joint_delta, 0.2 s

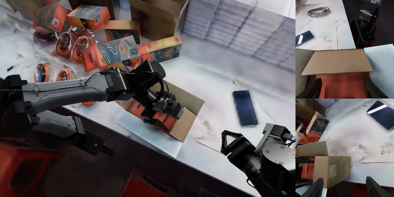R joints 39 45 60 -60 5 51, 183 -189 253, 60 39 -70, -5 -85 -52, 71. L joints -43 80 58 -28 42 39, 181 -2 188, -11 -82 -57, -99 13 0, 70. Camera 2 -2 805, 32 15 -93, 43 -90 0

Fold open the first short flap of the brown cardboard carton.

R500500500500500500499 L462529554500456442499
